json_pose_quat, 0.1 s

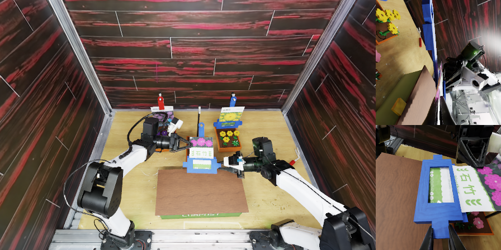R 245 -81 198, 15 91 -40, 95 -2 31, 20. L 329 47 229, -2 -99 -14, -37 -12 92, 5. Camera -116 53 914, 63 0 -78, 0 -100 0
{"right": {"position": [0.245, -0.081, 0.198], "rotation": [0.280, -0.536, -0.641, -0.472], "gripper": 0.020}, "left": {"position": [0.329, 0.047, 0.229], "rotation": [0.646, 0.740, -0.149, 0.116], "gripper": 0.005}}

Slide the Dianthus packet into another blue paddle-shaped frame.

{"right": {"position": [0.246, -0.082, 0.198], "rotation": [0.277, -0.536, -0.641, -0.474], "gripper": 0.008}, "left": {"position": [0.328, 0.047, 0.228], "rotation": [0.647, 0.740, -0.146, 0.113], "gripper": 0.017}}
